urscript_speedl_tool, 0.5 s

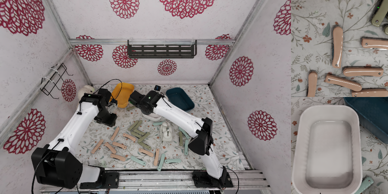R 63 576 421, 29 71 64, 92 -1 -40, 41. L -204 622 319, 3 99 9, 94 0 -33, 47. Camera 792, 0 77 64, 100 -1 0

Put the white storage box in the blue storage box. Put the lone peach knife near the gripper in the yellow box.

speedl(in_tool([-0.003, -0.010, 0.090, 0.31, -0.26, 0.05]), a=5) # right
rq_move(144) # right
speedl(in_tool([0.012, -0.010, 0.093, 0.02, 0.40, 0.05]), a=5) # left
rq_move(128) # left
